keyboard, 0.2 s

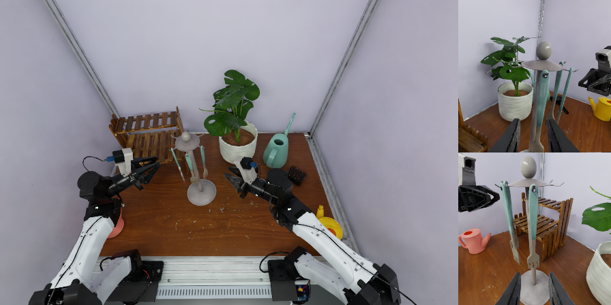R -6 571 364, -83 9 55, 55 1 83, 29. L -260 541 388, 82 -10 57, 56 -8 -82, 30. Camera 892, -1 78 62, 100 1 0

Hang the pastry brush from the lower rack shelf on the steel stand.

L> a8 r5 s3 k2 j3 x1
